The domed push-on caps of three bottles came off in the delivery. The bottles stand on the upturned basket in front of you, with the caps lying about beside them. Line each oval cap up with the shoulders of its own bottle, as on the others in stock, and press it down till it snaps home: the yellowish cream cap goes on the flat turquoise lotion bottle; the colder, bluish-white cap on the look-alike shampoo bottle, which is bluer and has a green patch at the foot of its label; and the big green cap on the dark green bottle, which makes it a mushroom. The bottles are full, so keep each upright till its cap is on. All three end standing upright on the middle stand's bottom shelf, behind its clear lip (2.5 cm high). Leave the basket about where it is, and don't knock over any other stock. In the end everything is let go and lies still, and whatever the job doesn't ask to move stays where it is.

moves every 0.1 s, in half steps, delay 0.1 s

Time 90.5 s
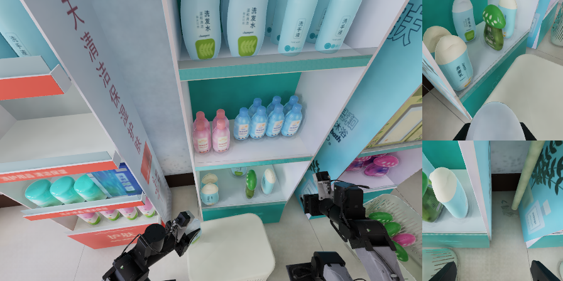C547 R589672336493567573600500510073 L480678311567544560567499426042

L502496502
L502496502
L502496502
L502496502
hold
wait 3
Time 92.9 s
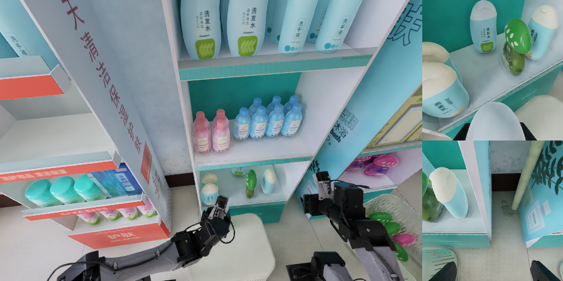C547 R589672336493567573600500510073 L509681330536546581591501459042

L527494566506456499490
L526498572506456501490
L516506580503460505490
L497512587501462508490
L486516591500466512490
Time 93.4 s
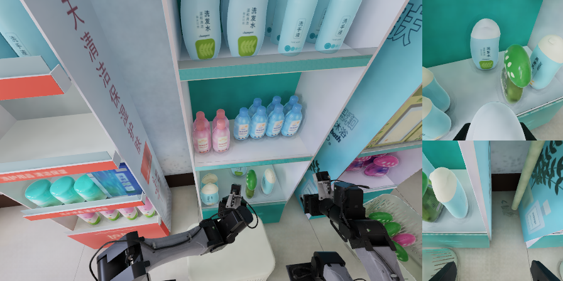C547 R589672336493567573600500510073 L520679343525542587597495475042

L482520590500470514490
L485524587497474516490
L486528583497478516490
L488532581495480517490
L489536573495484517490
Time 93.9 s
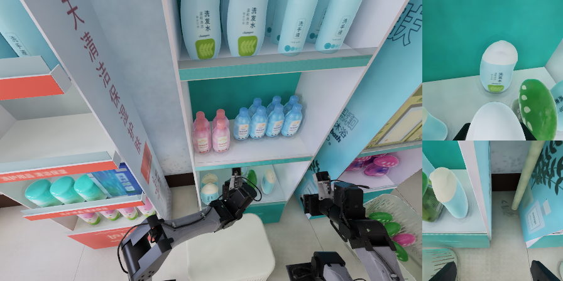C547 R589672336493567573600500510073 L521679360515540590599493487042

L493538564495486517490
L491536537493490517490
L491546515493496517490
L492554499493498517490
L492560497493500515490
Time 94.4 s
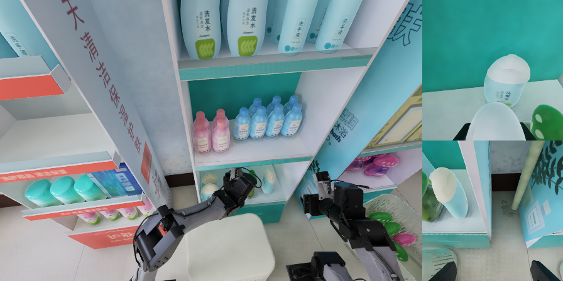C547 R589672336493567573600500510073 L521680370510540591600495492042

L491566494493498515490
L487570494491498515490
L485568491491498515490
L486566489493498515490
L486566489494498513490
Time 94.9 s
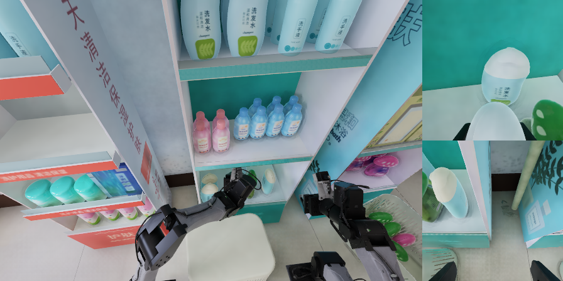C547 R589672336493567573600500510073 L522684370511540591599495490042

L486564489494498513490
L488558490494498513490
L487552492494498513490
L487548492494498513490
L487548492494496513490
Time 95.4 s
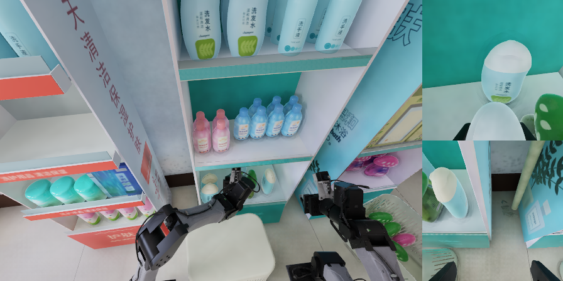C547 R589672336493567573600500510073 L522686370513540591599495489042

L487548492493496515490
L485546493493496515490
L485544493493496515490
L487530494496496511490
L489514496499496508490
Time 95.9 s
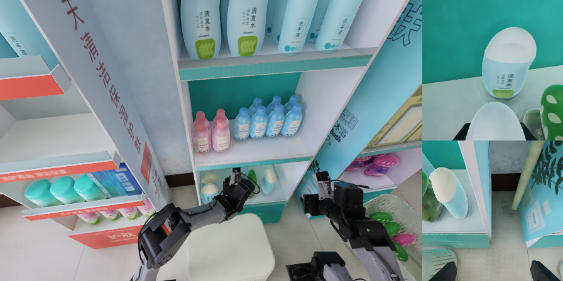C547 R589672336493567573600500510073 L521692369511543590599498489042

L490502498499496506490
L490500498499496504490
L494502499
L496500497
hold
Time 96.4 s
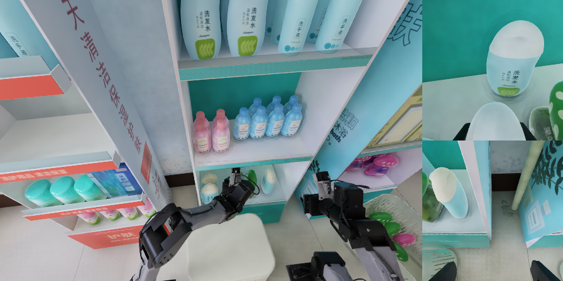C547 R589672336493567573600500510073 L520692369508543590600500490042

hold
hold
L502496502
L502494502
L502494500
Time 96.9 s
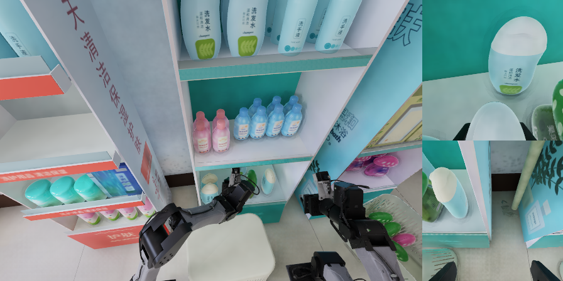C547 R589672336493567573600500510073 L519693369508543590600502491042

L504494501
L502494500
L502502502
L502510502
L502518500
L504524501
L504524501500500498525
L502524500500500498525
L500514488500500498523
L499514473
L495506446
L495490422
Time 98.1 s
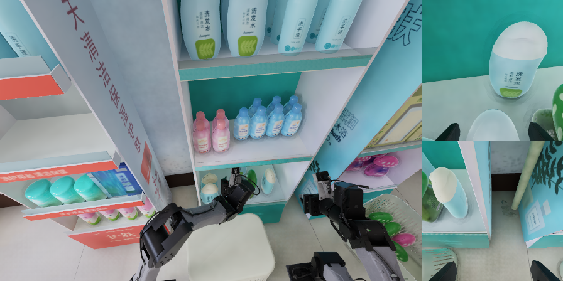C547 R589672336493567573600500510073 L519693368507542591600501492066

L494484432
L490470429
L481478432
L476494431493500507500
L479498431490502508500
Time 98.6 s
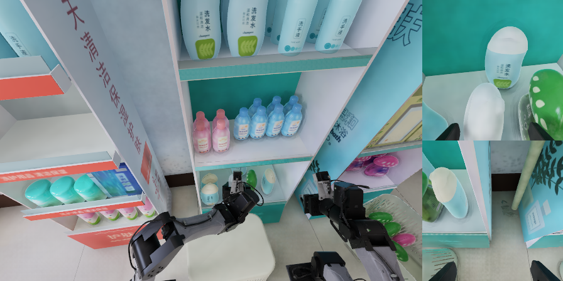C547 R589672336493567573600500510073 L521685356510539592600497491066

L478504441490500508500
L476506449490500510500
L476510453492500511500
L477514457492500511500
L478516464492500511500
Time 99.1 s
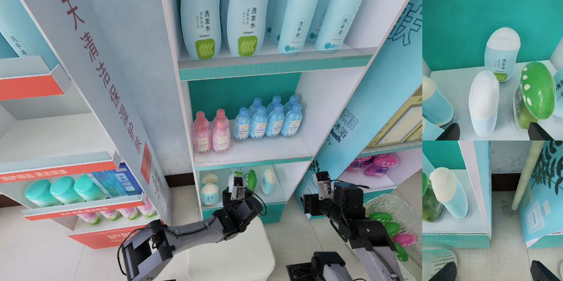C547 R589672336493567573600500510073 L520681349509539592600497491066

L480514466492500511500
L477512468492500511500
L480510466492502509500
L479510468492502509500
L480514472492502509500
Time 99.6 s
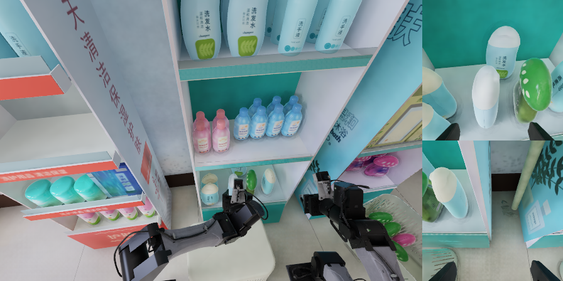C547 R589672336493567573600500510073 L520680346509539592600497491066

L481520478492502511500
L481522480492502511500
L483522483492502511500
L483522483492502511500
L486518485492502509500
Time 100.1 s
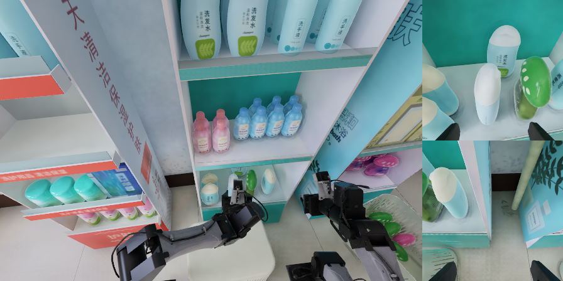C547 R589672336493567573600500510073 L519681345508541591600499492066

L492512488495502505500
L497506493
L501504496
hold
hold
